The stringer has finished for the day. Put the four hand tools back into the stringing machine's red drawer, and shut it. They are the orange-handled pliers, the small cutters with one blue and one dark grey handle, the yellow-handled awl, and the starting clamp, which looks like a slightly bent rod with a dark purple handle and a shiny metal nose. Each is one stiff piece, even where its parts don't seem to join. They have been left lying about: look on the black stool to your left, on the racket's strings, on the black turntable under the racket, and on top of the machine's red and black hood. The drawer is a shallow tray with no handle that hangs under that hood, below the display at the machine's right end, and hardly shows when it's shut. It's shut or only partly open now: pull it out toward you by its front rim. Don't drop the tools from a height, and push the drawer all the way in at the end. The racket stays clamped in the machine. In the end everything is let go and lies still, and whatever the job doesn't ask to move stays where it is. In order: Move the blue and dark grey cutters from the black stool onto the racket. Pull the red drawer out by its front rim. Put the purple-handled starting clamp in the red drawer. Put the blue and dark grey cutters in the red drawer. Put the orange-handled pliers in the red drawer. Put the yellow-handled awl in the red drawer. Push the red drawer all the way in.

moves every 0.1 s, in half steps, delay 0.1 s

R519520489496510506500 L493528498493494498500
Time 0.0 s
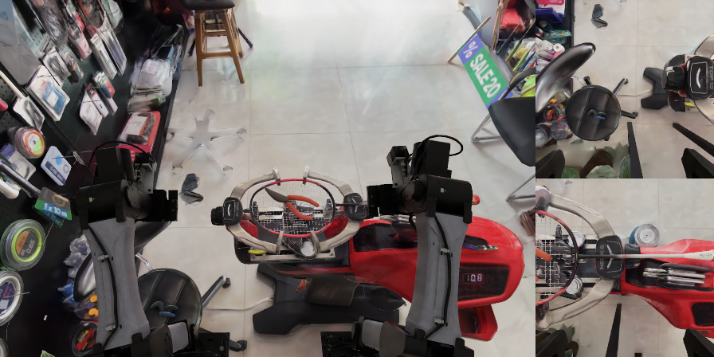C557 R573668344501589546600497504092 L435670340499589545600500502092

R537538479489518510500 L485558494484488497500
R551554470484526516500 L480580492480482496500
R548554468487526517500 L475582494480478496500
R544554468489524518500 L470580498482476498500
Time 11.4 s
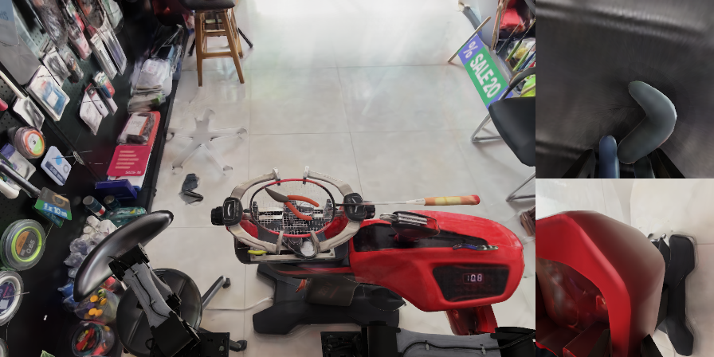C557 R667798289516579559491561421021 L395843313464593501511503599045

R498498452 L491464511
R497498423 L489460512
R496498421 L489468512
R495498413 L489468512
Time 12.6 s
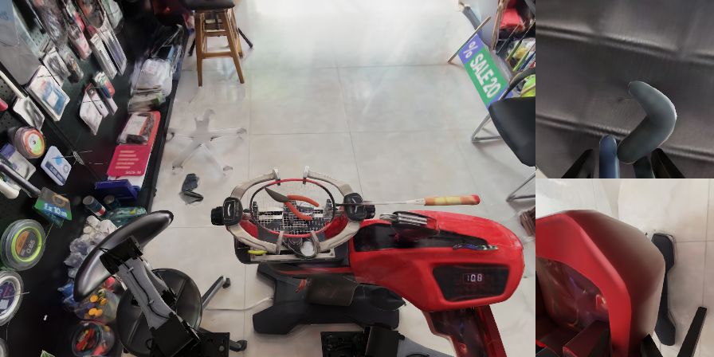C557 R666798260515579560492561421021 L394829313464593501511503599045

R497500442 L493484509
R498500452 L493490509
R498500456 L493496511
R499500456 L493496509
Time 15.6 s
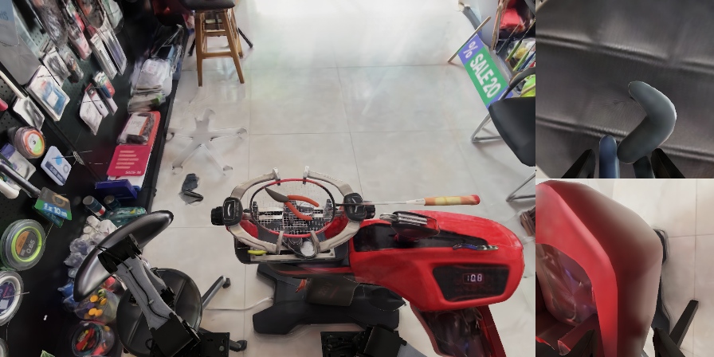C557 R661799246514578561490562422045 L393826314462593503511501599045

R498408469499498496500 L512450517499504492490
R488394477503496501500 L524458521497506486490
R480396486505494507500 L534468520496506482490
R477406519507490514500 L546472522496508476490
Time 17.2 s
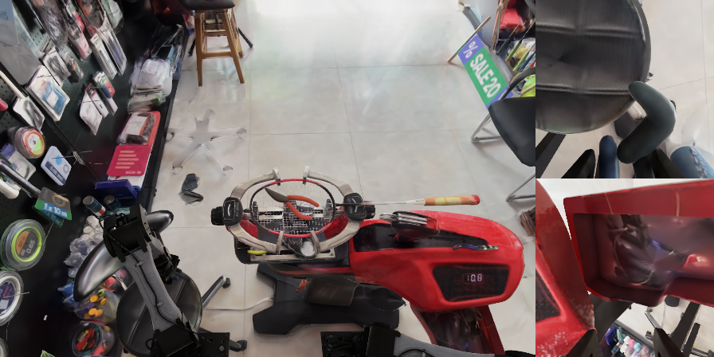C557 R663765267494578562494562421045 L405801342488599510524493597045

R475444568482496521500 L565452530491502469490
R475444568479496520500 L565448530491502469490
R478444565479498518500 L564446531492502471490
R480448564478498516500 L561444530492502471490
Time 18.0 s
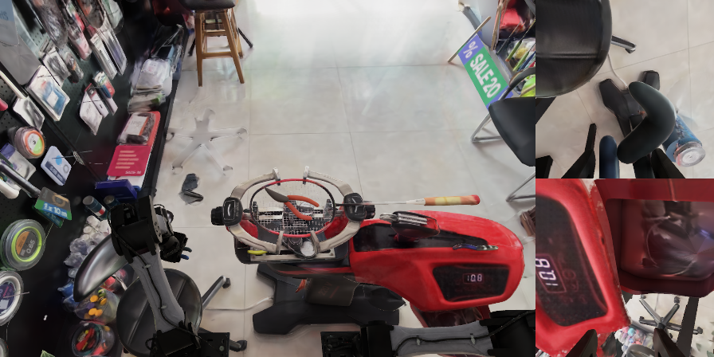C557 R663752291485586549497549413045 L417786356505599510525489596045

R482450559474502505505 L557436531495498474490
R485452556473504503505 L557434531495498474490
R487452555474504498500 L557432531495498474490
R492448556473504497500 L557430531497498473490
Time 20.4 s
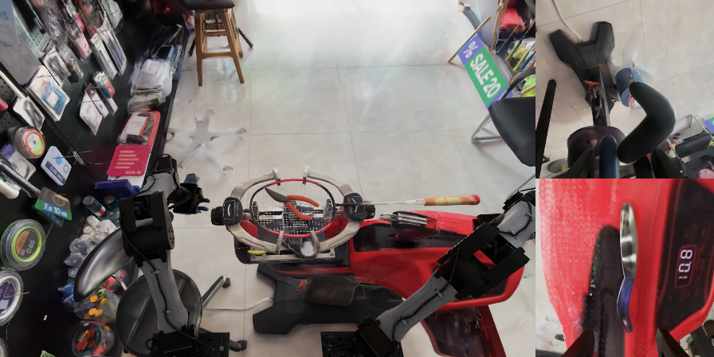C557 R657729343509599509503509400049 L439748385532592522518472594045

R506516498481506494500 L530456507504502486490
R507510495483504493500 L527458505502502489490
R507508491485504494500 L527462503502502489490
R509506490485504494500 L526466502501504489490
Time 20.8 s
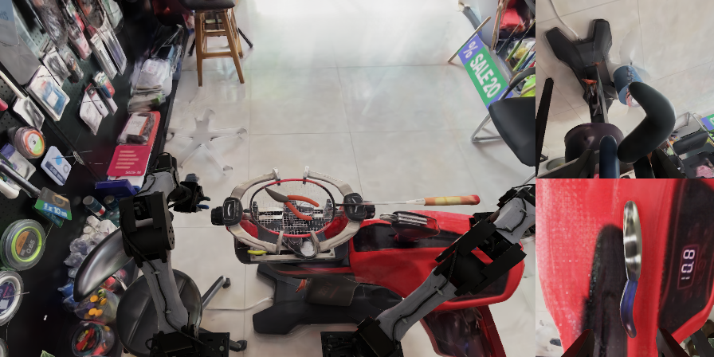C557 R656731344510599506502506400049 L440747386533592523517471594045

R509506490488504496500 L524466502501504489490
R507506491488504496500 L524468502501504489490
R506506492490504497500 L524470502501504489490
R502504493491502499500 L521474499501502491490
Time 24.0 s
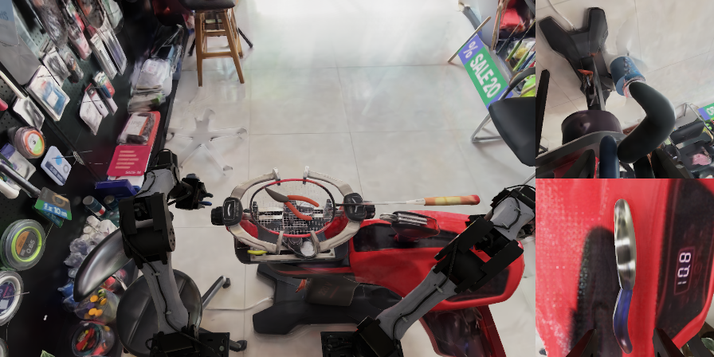C557 R657735343512599499502499400044 L444742386538589523517469593045

R510524499499494492500
R510526499497496492500
R509528497498496494500
R510528499498496494500
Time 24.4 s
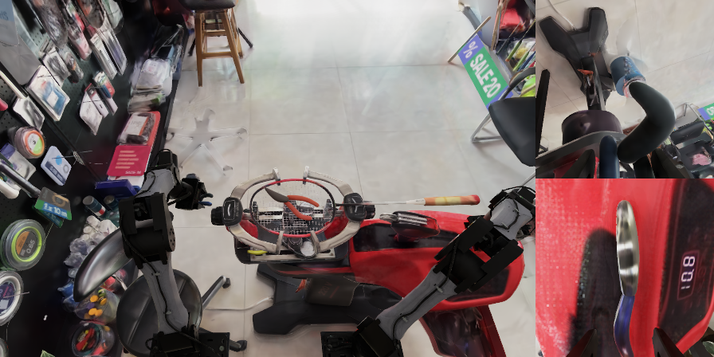C557 R657737344514599500502500400044 L444742386539589523517469593045

R508530497498496494500
R507532495496496495500
R507534495496496495500
R509532495498496494500
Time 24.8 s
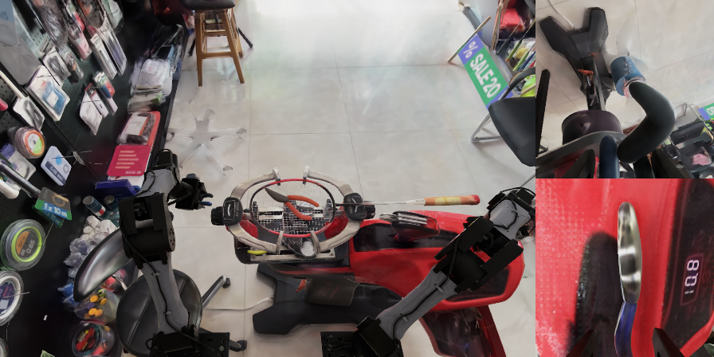C557 R658739344514599500502500400044 L444742386539589523517469593045

R507532495499496496500
R509532495499496496500
R509532495499496496500
R508534493499496496500
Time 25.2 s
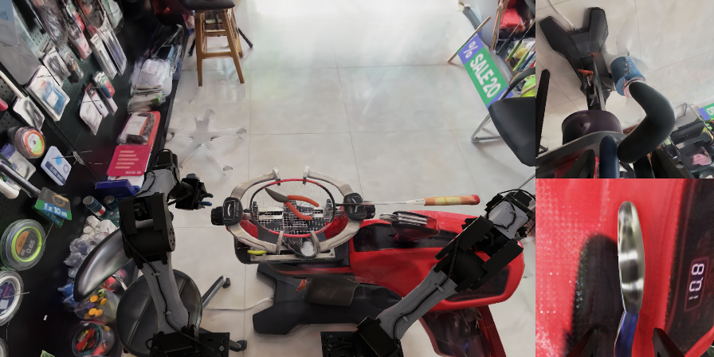C557 R658742344514599500503500400044 L444742386539589523517469593045

R506528494
R506530494
R506530494
R506528492
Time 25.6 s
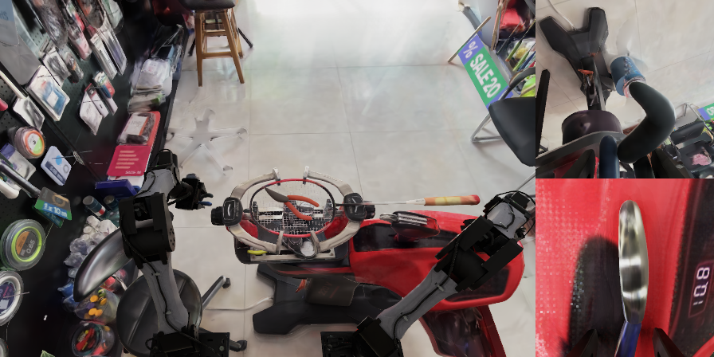C557 R658744344514599500503500400044 L444742386538589523517469593045

R506530492
R506532492
R506532492
R500500500500500500500
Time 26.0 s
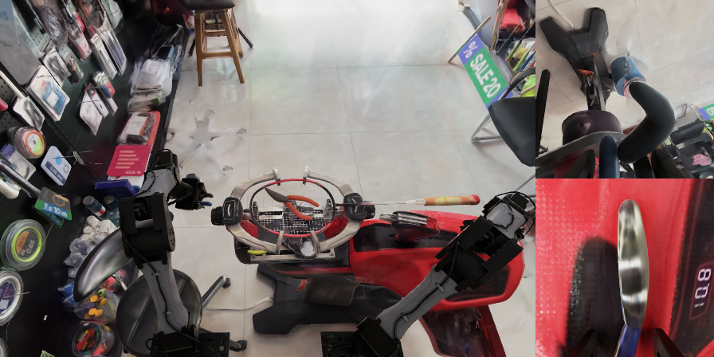C557 R658745344515599500503500400044 L444742386538590523517469594045

hold
hold
hold
R503500501502500499460
R503500501502500499460
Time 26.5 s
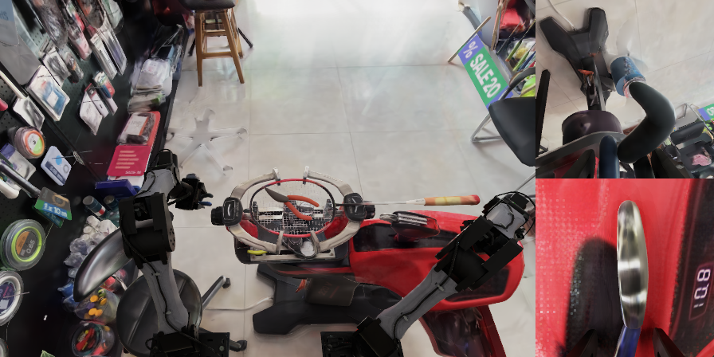C557 R658745344515599499503499400034 L444742386538590523517469594045

R499506504502500499477
R499506503502500499488
R499506503502500499488
R499506503502500499488
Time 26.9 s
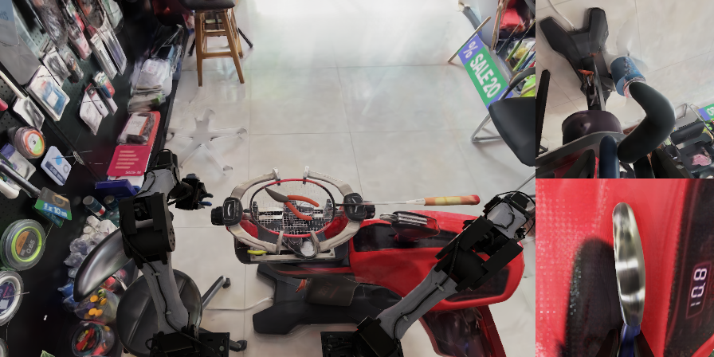C557 R658744344515599499503499400013 L444742386538590523517469594045

R499494503
R499482503
R501458502
R501434502
R503412503
R503394501
R497412497
R493432492
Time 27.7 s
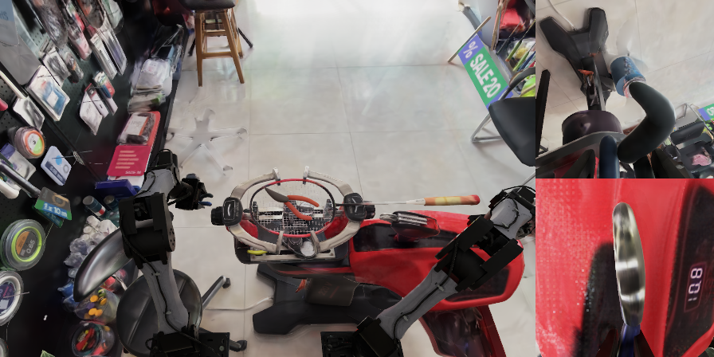C557 R660738346515599501503500400013 L444742386538590523517469594045

R490448489
R493450492
R497448497
R499448496
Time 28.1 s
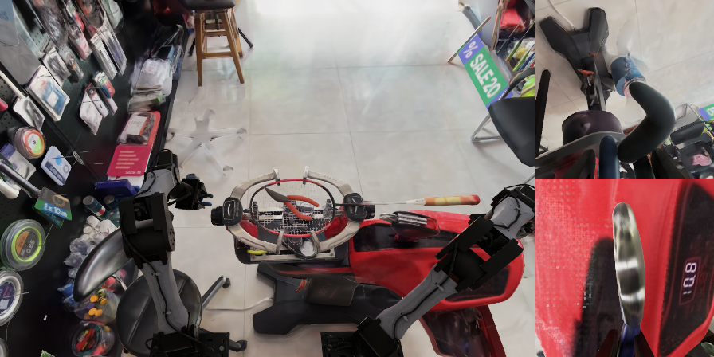C557 R659737345513599499503499400013 L444742386538590523517469594045

R501450497
R503454501502500495490
R504468501
R503488501
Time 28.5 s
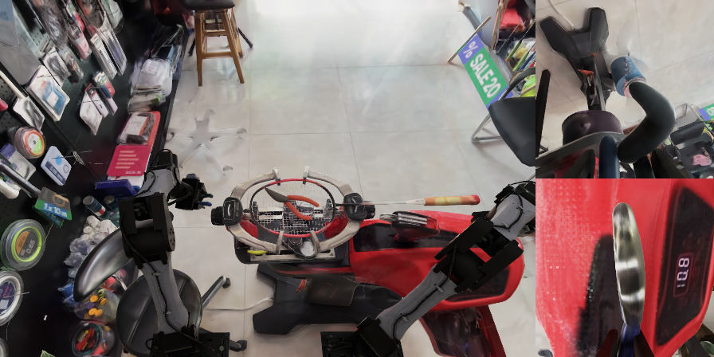C557 R659731345515599500503500400013 L444742386538590523517469594045

R499506496
R499510496
R499510498
R501510497
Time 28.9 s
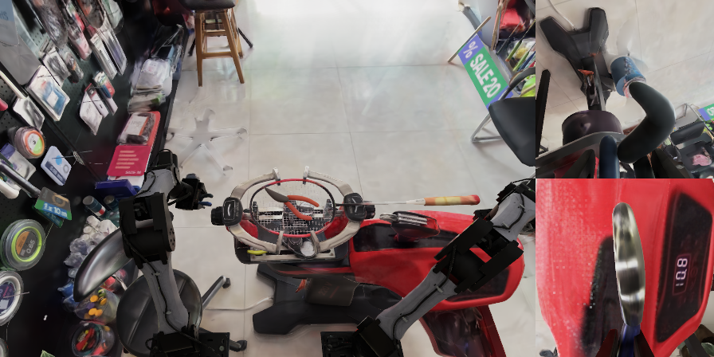C557 R659729345515599501503500400013 L444742386538590523517469594045

R501510497
R501510497
R501510497
R501508497
R499508498
R501508497
R501508497
R499508498
R499508498
R499508498
R500508500
R500498500 L506486504
R500488500 L511472509503500497490
R499470496499502503490 L515458514505498496490
R499452492499504503490 L520446516507498495490
R502458470496516506490 L526432521510500492490
R501478447491528511490 L528420526513500494490
R497508431487536517490 L531408529516500490490
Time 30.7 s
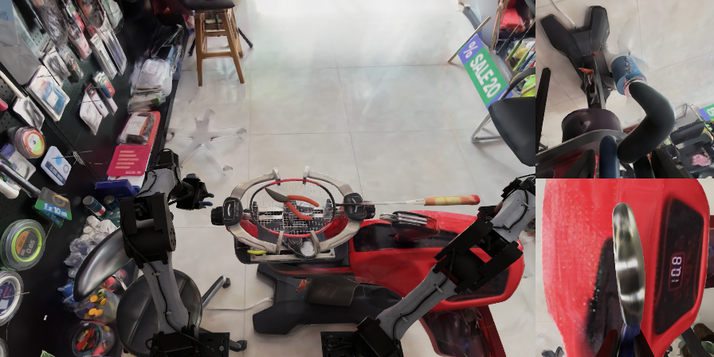C557 R659724344515599500501500400013 L445741386539590522516470594045

R502526421487540517490 L531402529516500490490
R503540423486542515490 L534396526518500490490
R500544428486540515490 L534388526519500489490
R494552428486540515490 L536386524519502489490
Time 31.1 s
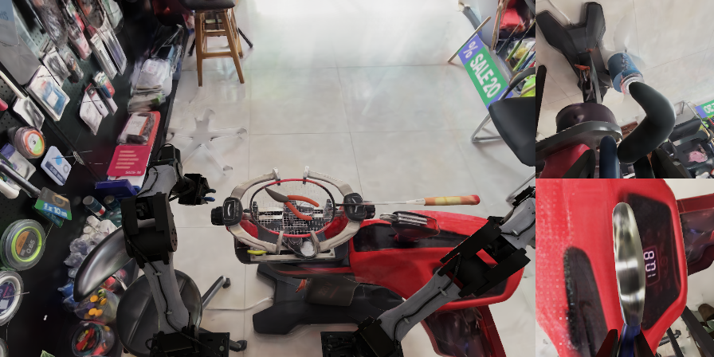C557 R660726334509599494483495402013 L447737388540589523516468594045

R493558424486540515490 L536384524521502488490
R494558422486540513490 L535386522519502489490
R500554426488540508490 L538388519519502487490
R503552429489542504490 L538388519519502487490
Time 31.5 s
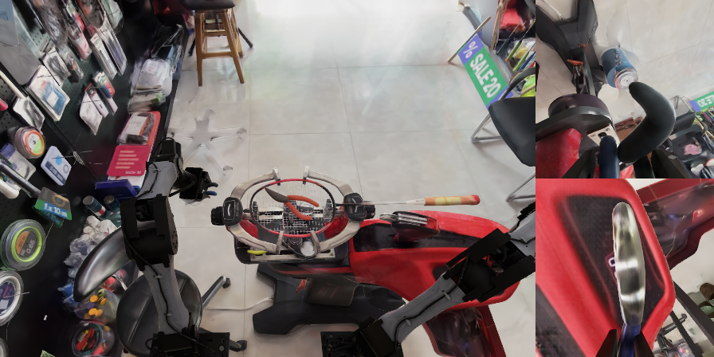C557 R660732324501599487465488407013 L450730390542587526515465592045

R506552432490542501490 L539388516521502486490
R507552434493544498490 L541386513521502486490
R507554436492544496490 L541384513521504486490
R504556437492544496490 L541382515521504486490
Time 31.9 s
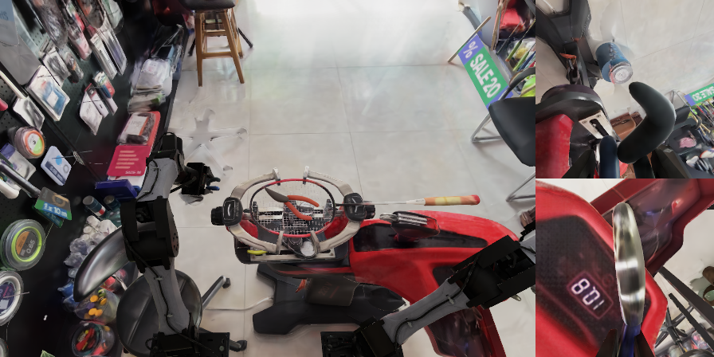C557 R659739314496598482448483416013 L453724391545585529514462591045

R506552439494544494490 L543384513521504486490
R506552439493542492490 L545386508519504487490
R504552437491542493490 L546386505519506487490
R506550437489540491490 L546386505521506486490
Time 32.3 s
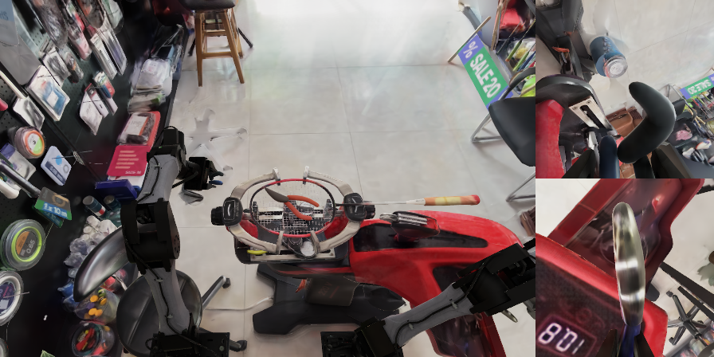C557 R659747305493598480432481429013 L457717393548583530514459590045

R507550436488538489490 L547386503520506485490
R506552432484536491490 L549388500518506485490
R505554428482534489490 L551386501518506485490
R504554427482532489490 L554388498518508485490
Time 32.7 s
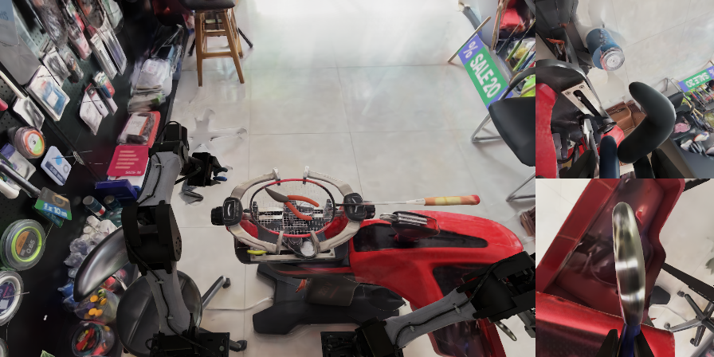C557 R659753296494597476420481444013 L461711393551581531514457589045

R502552427479532488490 L555390494518508483490
R504552427480532486490 L556392491518508483490
R502552427480532486490 L556394489518508483490
R500558432487536481490 L557394489518508483490
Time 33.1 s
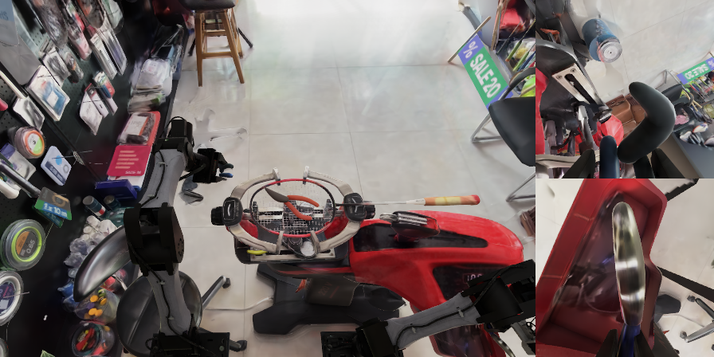C557 R660760287495595469411482458013 L467706392554578530515456588045

R497560437493540479490 L557394489517508481490
R497562461505542477490 L559394488515510482490
R500560483517542477490 L559396488515510482490
R504560511528540478490 L561400485515510482490
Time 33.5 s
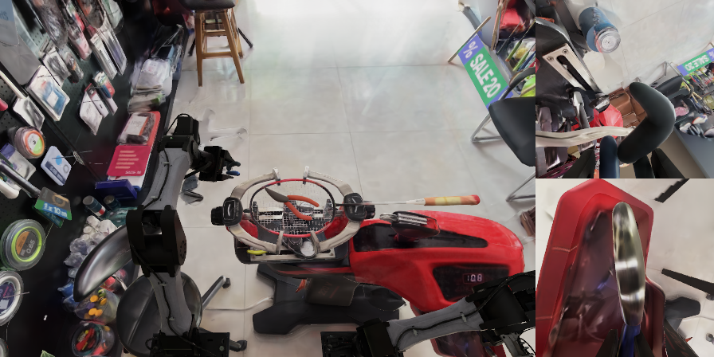C557 R658768279498594467404489475013 L473702391558576529515454588045

R503560533539536478490 L561406481512510481490
R504566547542530481490 L560408479512510481490
R503570552542526486490 L561404481512512481490
R504576547532518489490 L561402481514512480490
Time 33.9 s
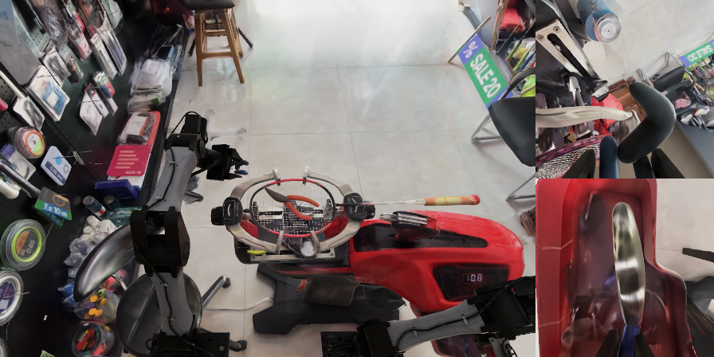C557 R658776282503598481401501490013 L480699390563574526517455588045

R501578540525514493490 L563402480514512478490
R498580532518508496490 L562410478512512479490
R497580527514506497490 L562410478512512479490
R499556522510504499490 L547412484512510481490
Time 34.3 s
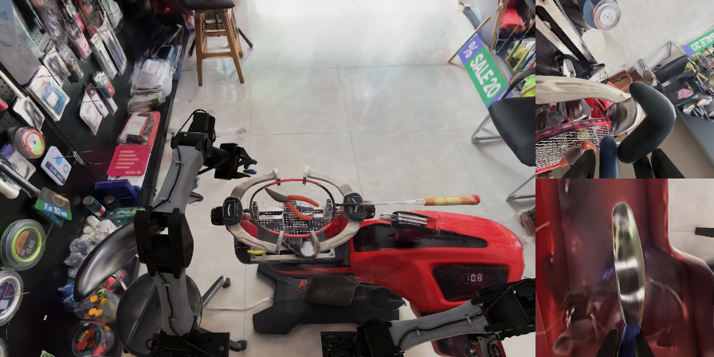C557 R657787286505599489400505496013 L487696388567571523518454587045

R502550523509502497490 L545416484513508483490
R508542523509502495490 L541420484513508483490
R510544522509502495490 L543422483511508483490
R509534520508502497490 L537422485513508483490
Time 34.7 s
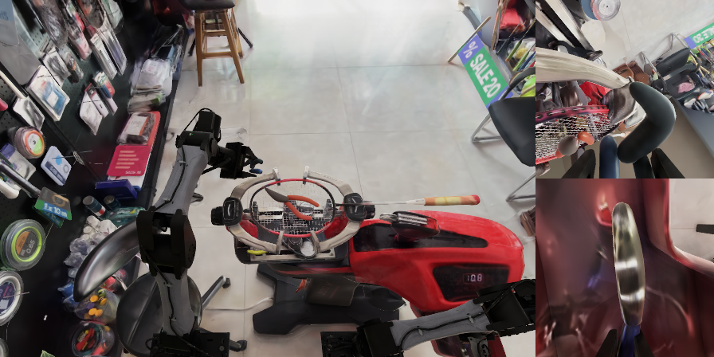C557 R655795287504599490400504497013 L492694387570569521519454587045

R511528519507502495490 L536422488513508483490
R513524519509500495490 L532422489514508485490
R512526517507500495490 L533422491516508484490
R508526516508500497490 L532424489514508485490
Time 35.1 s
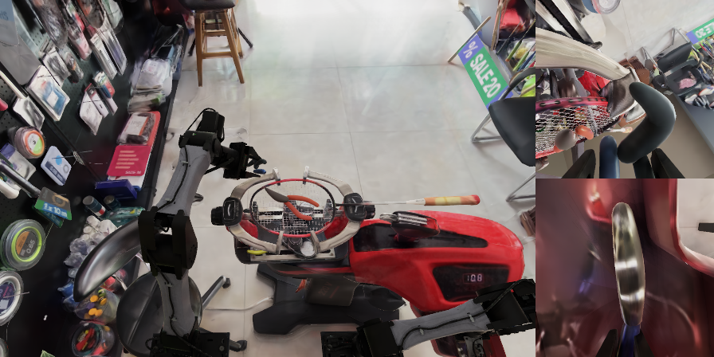C557 R655799288505599490400505498013 L495693386572567519519454587045

R508526516508500497490 L532430489512508485490
R508524516508500497490 L530430490514506485490
R508524516508500497490 L530430490514508485490
R508518516508500497490 L526434491512506485490
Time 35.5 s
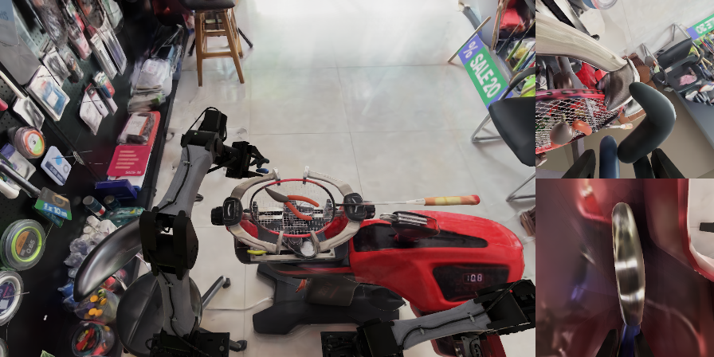C557 R655803288505599490400505497013 L497691386573566519520454587045

R508512516508502497490 L523434492513506487490
R510508516508502497490 L521436493513506487490
R510508516508500497490 L521436493514506487490
R507508514506500500490 L519436493513506487490
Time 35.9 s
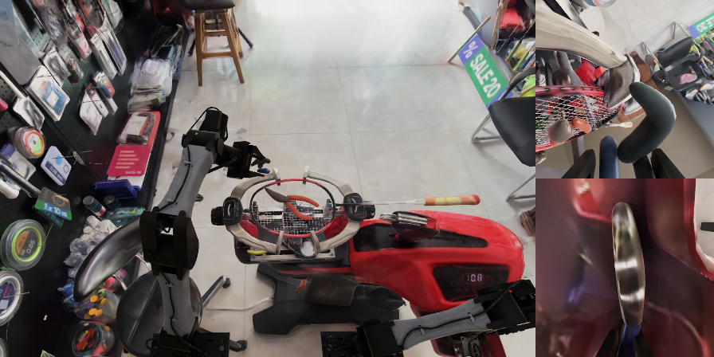C557 R655804288506599490400506498013 L497691385573566518520454587045

R507508514506500500490 L519438493513506487490
R502508512506500500490 L517440494513504489490
R497506510 L510454492510502492490
R494506506 L504468494507502495490
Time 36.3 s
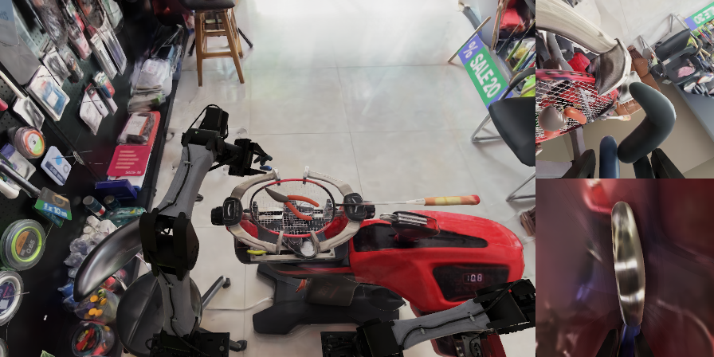C557 R657804289507599491400507498013 L499686385576562518519451585045

R494506506 L502482499506500498490
R494506506 L499498504
R496504506 L499504504
R496504506 L499506504
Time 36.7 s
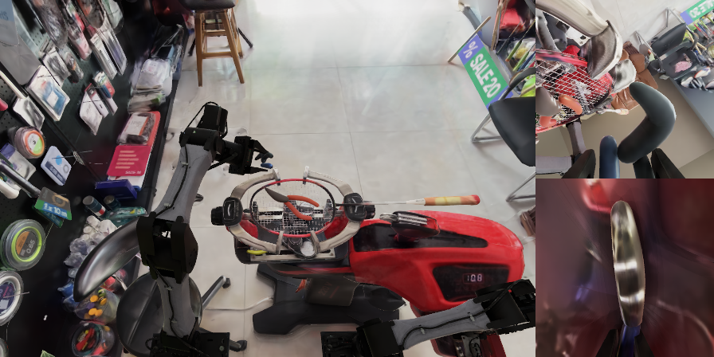C557 R657804289507599491400507498013 L500682384578560520519448584045

R495502504 L499506503
L499506503
L498506501
L498508501
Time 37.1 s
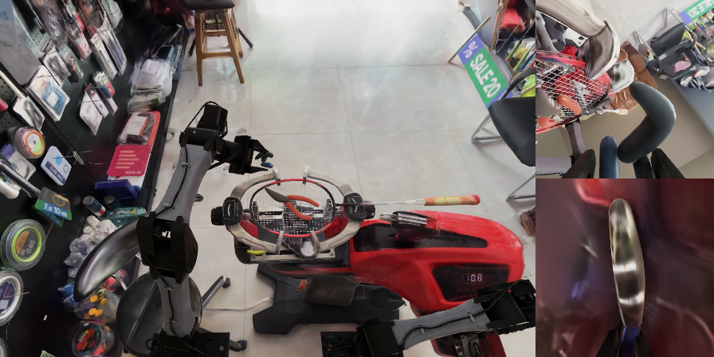C557 R656805290507600493400507498013 L500682384578560520519448583045

L498508501
L498506501
L497508499
L497508499
L498508501
L498506501
L498504501
L498504501
L498504501
R499500496498500501514
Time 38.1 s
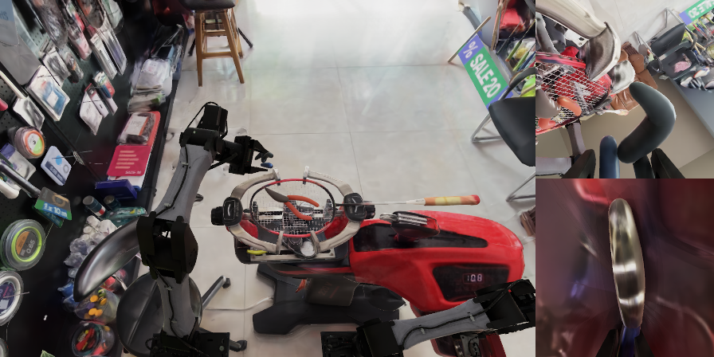C557 R656805290507600494400506498013 L500683385577560520519448583045

R499500496498500501512
R499500496498500501510
R498500494
R498500494
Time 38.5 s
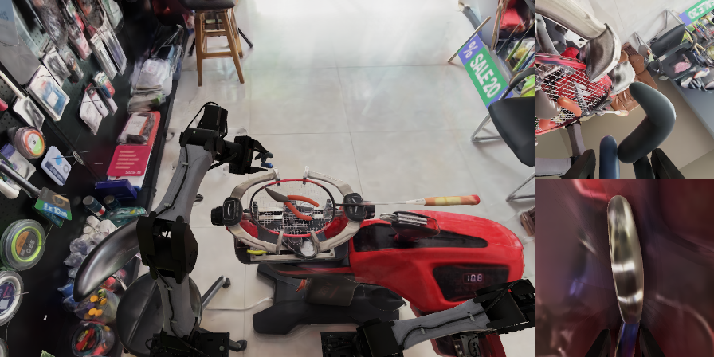C557 R656805291506600494400506498024 L500683385577560520519448583045

R498500494
R498490494 L513498495499504496490
R498480494 L528496490499508492490
R499460496 L542492486498510488490
R505440496 L552490484499514484490
R509408495501500497500 L550482485500514481490
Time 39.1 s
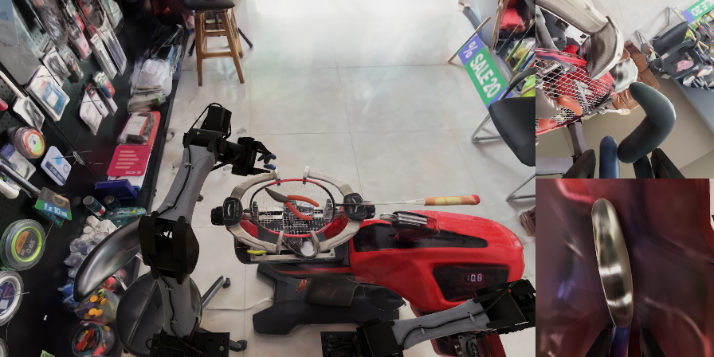C557 R654805290504600494400504498024 L503683383578560518520448583045

R514384493504500499500 L547480488500514481490
R514386491 L539484491500512483490
R498394482514496504500 L539484491500512481490
R472406469523494511500 L541486490498512482490
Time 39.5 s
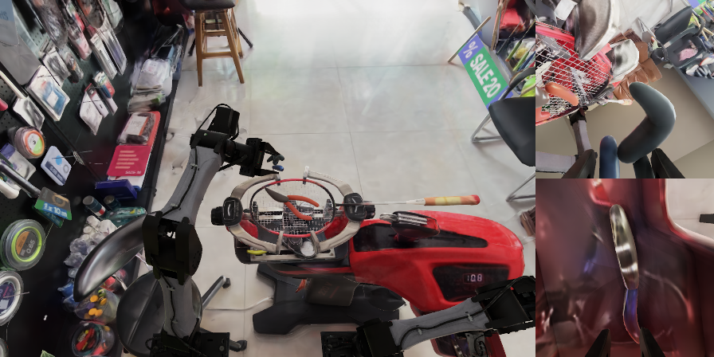C557 R655792291506600495400506498024 L509682381582556515522447582045

R463418466524492515500 L538488489499512484490
R459414472532488514500 L542486488499514484490
R454410484540484512500 L544488487498514482490
R459422491537484508500 L537490491499512484490
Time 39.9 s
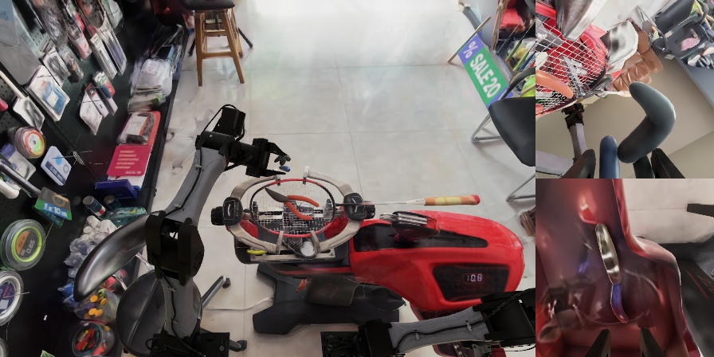C557 R650783284499600507400499499024 L514680380585552511523445581045

R457418498540482505500 L539492491499514484490
R453414506543480502500 L541492490499514484490
R455420509539482501500 L537494491497514484490
R458412519538480500500 L540496493497514484490
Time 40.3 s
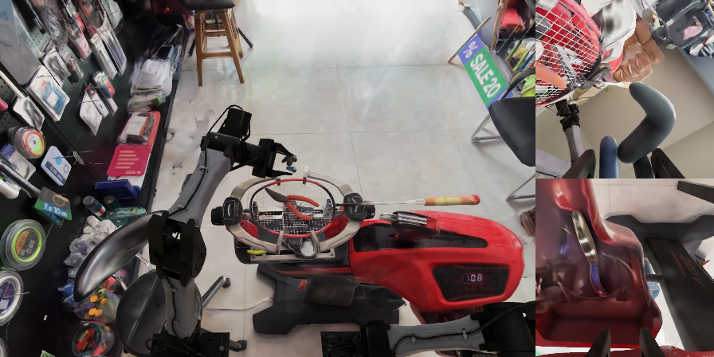C557 R642774282495597523400496494024 L518678378588548508524443579045

R457408530537474498500 L540498493497514484490
R456412532535476498500 L539502495497512486490
R454410537531472498504 L542502494497514484490
R452410544529470498500 L546506493495516485490
